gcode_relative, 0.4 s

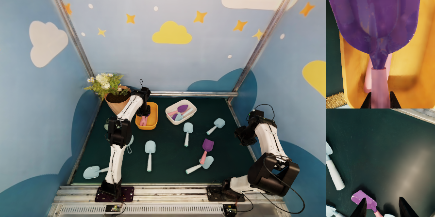R 263 -422 146, 17 -7 -98, -93 -35 -14, 44. L 475 187 101, 17 2 -98, 9 -100 0, 22. Camera -116 70 872, 65 -3 -76, 0 -100 3

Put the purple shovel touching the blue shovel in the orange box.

T1 G91 G1 X0.0 Y0.0 Z0.0 A0.0 B0.0 C0.0 S43.8
T2 G91 G1 X1.1 Y1.5 Z-17.7 A0.1 B0.2 C-1.3 S7.3
